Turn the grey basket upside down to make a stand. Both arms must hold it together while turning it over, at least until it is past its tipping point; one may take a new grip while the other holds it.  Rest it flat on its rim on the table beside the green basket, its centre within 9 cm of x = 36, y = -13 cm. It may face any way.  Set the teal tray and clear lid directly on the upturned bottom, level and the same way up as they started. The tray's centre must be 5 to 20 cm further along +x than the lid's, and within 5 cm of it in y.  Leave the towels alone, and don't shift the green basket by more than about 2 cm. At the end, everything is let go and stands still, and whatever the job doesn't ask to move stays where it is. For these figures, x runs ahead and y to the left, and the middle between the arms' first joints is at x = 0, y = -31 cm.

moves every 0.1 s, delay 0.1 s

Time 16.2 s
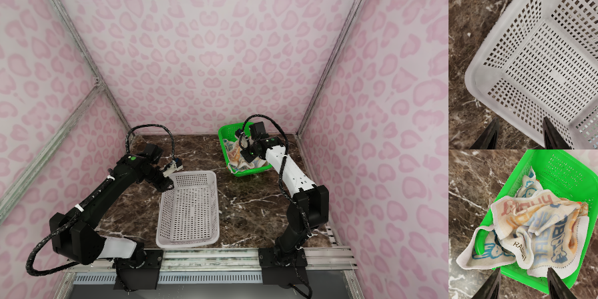C551 R527674389476584549571481568049 L441682352527595514565492424048

R458510490490470500500 L506497522500526488500
R457510489490470500500 L505497522501526487500
R457512487490469501500 L504498523502525486500
R457514485490469502500 L503499523503525485500
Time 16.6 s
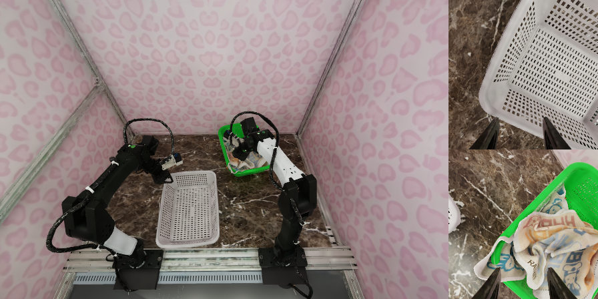C551 R515676390465587535550485585049 L439682360536593507548488413048

R458515482490469503500 L502499523505524484500
R458515481490470504500 L500499524506523483500
R460514481491471505500 L500499523507521483500
R464512480491474505500 L501498521507519483500
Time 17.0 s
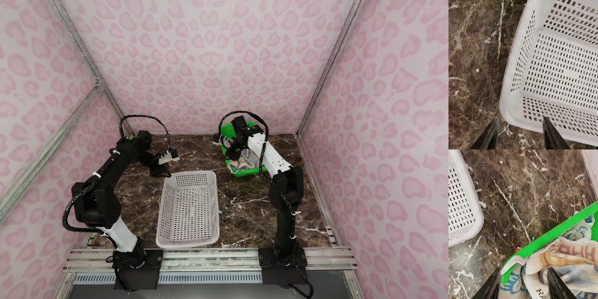C551 R503680389456588520525491596049 L436684369546589503530488405048

R469509480492478505500 L502497516506517485500
R479506482493484504500 L505495509504513487500
R483504483493486504500 L506495507504510488500
R484504484493488504500 L505495506503508488500
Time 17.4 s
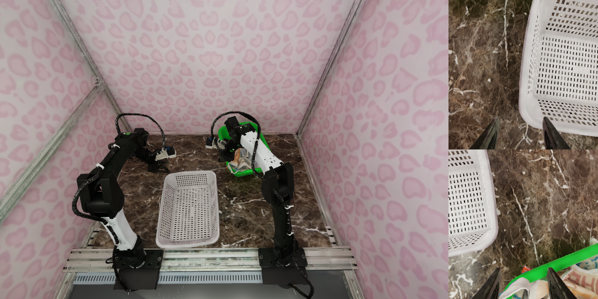C551 R496682387452587510510494599049 L434684374553585503518492402048

R484504485493488504500 L503496507503507489500
R484506484493489503500 L502497508502506489500
R485506484493490503500 L503497507502506489500
R486505484493490503500 L504497506501506489500
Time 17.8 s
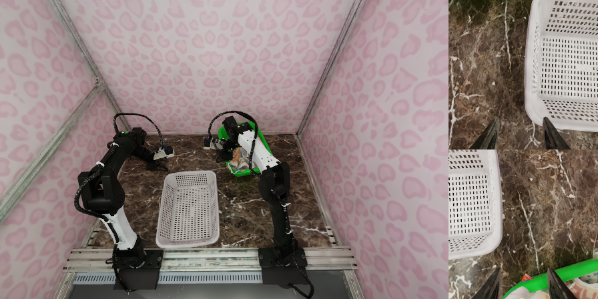C551 R493683386449586505502495600049 L432684376556583503512495401048

R487505485493490503500 L504497506501505490500
R488505486493492503500 L505497504501504490500
R491505485493494503500 L506496502500503491500
R494504485493495502500 L507496500500503491500
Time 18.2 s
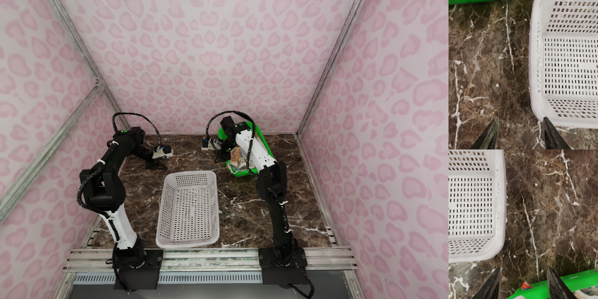C551 R490684386448585502496496600049 L431684378558581503509497400048

R495503486493496502500 L507496500499502492500
R496503487493496502500 L506497500499501492500
R495503488493497502500 L506497500498501492500
R496503490495497501500 L505498500499501493500
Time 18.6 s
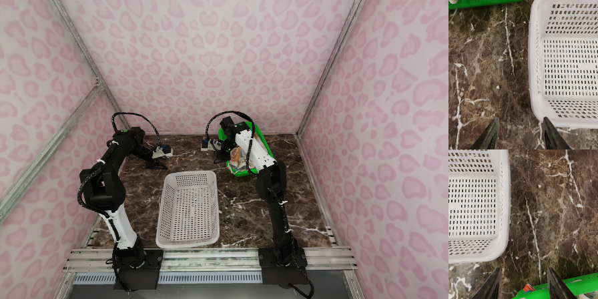C551 R490684384447585498494498600049 L432684378560580502508497400048

R497503492496498501500 L505497500499501495500
R498501495 L504497499
R500499499 L502498499
L501499500
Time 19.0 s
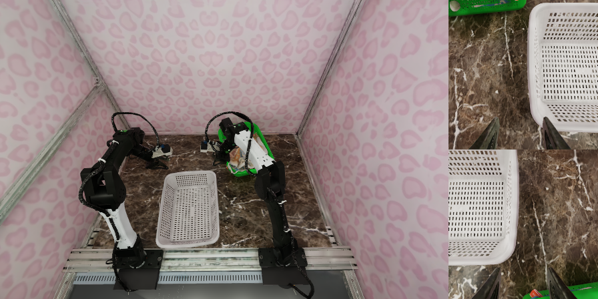C551 R489684382446584494492502600049 L433683378564577501507495400048

hold
hold
R501501502
hold
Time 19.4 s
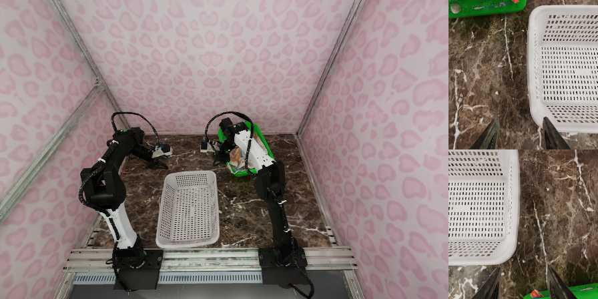C551 R489684382446584494492502600049 L433683378564577501507495400048

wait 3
R493510496 L503511494
R486520490 L506521489
R480528485 L510531483
R475522483 L511528483
R475510492507501502500 L515520492506499501500
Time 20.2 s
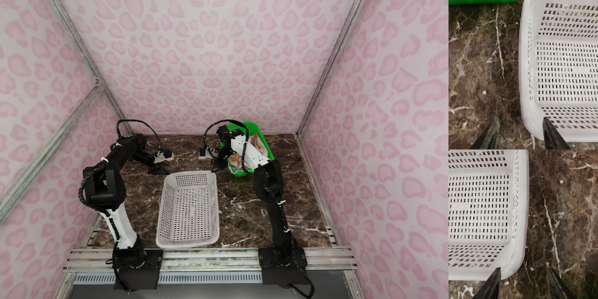C551 R485698377449585487490510599049 L434694373565576496507488401048

R479503501509502503500 L517514500508499501500
R484500507509503503500 L516512505508499501500
R491499508508504502500 L512509506506499501500
R493500506506504500500 L510507505505498501500
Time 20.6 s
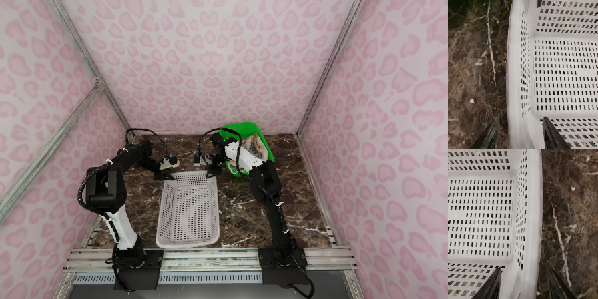C551 R479703376446584489490506599049 L439700372564577498506492401048

R494500504505503500500 L508506504504498501500
R494500502505502499500 L508508500503499501500
R495503501504502499500 L507507500
R496505500503502498500 L506507499
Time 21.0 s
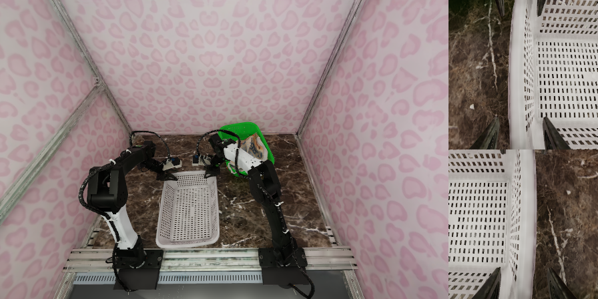C551 R477704376445583492491504599049 L441702373564577499507493400048

R496506501503502498500 L506508499
R497508501502502498500 L506509499
R498509500502502498500 L504509499
R500509500501502497500 L502507499
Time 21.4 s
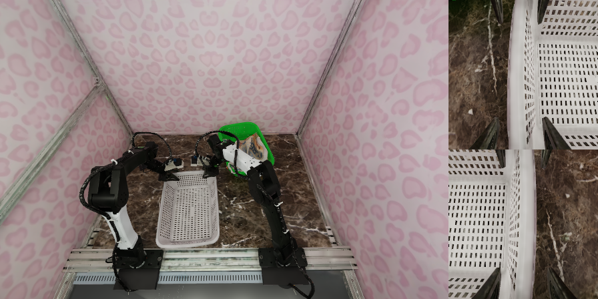C551 R475704377445583493491502600049 L443704373565576500507494400048

R501508499501502497500 L500507498
R501506500501502497500 L499507498
R501506500501502497500 L499506498
R502506500501502497500 L499506498
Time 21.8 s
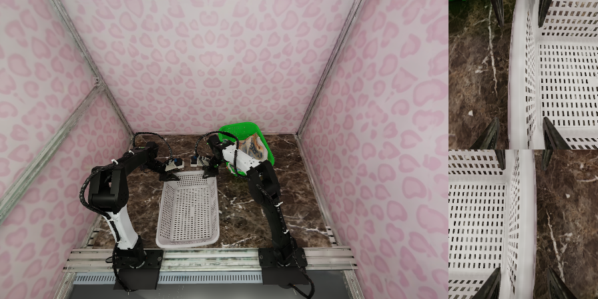C551 R475705377445583494491502600049 L444704373565576500507494400048

R501506499 L499505498
R502504499 L497504499501499503500
R502501501 L496504499501499503500
R502499501 L496503500501499503500
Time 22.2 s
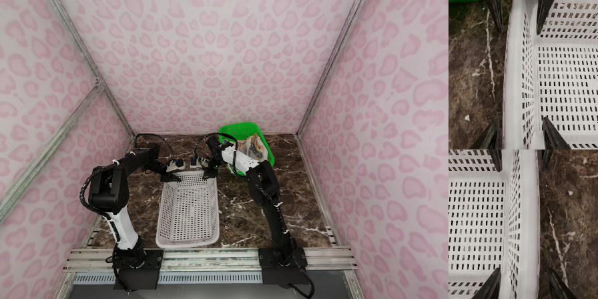C551 R475707376446584494492502600049 L445704373566575500507494400048

R502499501 L495503499500500503500
R502499501 L496503499500500503500
R502499501 L496503499
R502499501 L496503499
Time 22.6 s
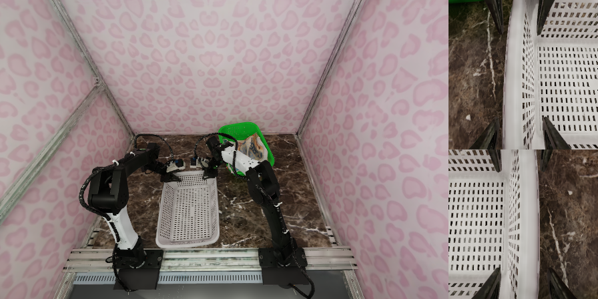C551 R474707376446584494492502600049 L445705373565576501507495400048

R502499501 L496503499
R502499500 L497502499
R502499500 L497502499
R502499500 L498501499
R502499499 L498501499
L498501499
L498501499
L498501499
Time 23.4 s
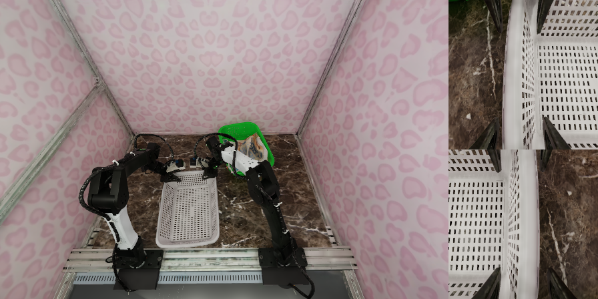C551 R474707376446584495492501600049 L445705373565576501507495400048

L498501499
L498501499
L498501499
L498501499
L498501499
R501499500500500500460 L498501499499500500460
R501499500500500500460 L498501500499500500460
R501500501500500500471 L499501502500500500471
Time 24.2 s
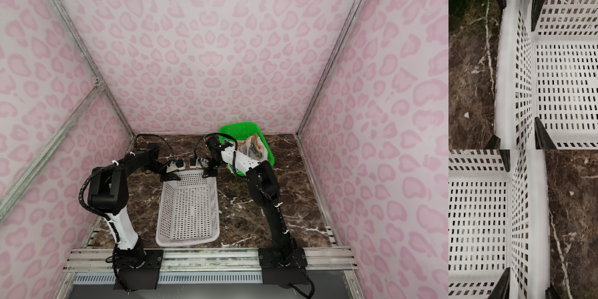C551 R474706375447584494494503600017 L445704372564577501510492401017

R502503505502498500484 L500503502502503500484
R502503505502498500484 L500502503503503500484
R502503505502498500484 L500502503503503500484
R502502506502498500490 L500502503503503500490
R502502505502498500490 L500502503503503500490
R502502505502498500490 L500502503503503500490
R502502505 L500503503503503500490
R502502505 L500502503503503500490
R502502505 L500502503503503500490
R502502505502498500490 L500502503503503500490
R502502505 L500502503503503500490
R502502505 L499502503503503500490
R502502505 L499502503503503500490
R502502505 L500502503503503500490
R502502505 L500502503503503500490
R502502505502498500490 L499502503503503500490
R501479506503498500490 L499480504504503500490
R501456507504498500490 L499457505505503500490
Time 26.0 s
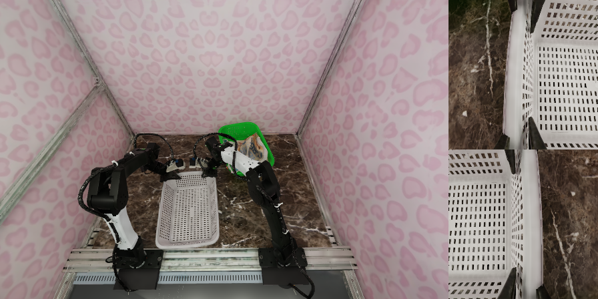C551 R474706374447584493494504600017 L445704372564577500510492401017

R501437508512498501490 L499437508513503501490
R501425505518499503490 L499424506521504502490
R502424498521499503490 L500424499525505503490
R505422496524500502490 L503423498527506502490
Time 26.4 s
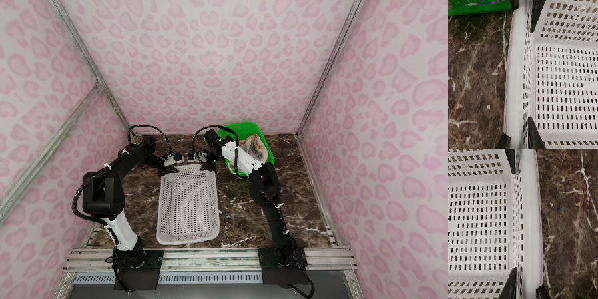C551 R473690378445584505492488599016 L443688375562577512513506401016

R506425498525501502490 L503426501529507502490
R506430499526501502490 L503431504530507503490
R505435500527501502490 L503436505530507503490
R505437501528502502490 L503438506531508503490
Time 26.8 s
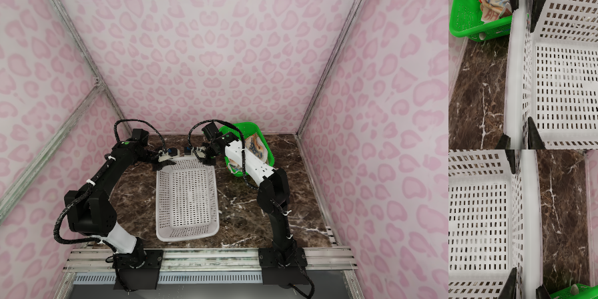C551 R473672378444579525493465594016 L444671375561574529512528405016

R505439502529502502490 L503440507533508504490
R504441502530501502490 L502441508535508504490
R503445503531501502490 L501445510536508504490
R502449504531501501490 L500450511536508504490
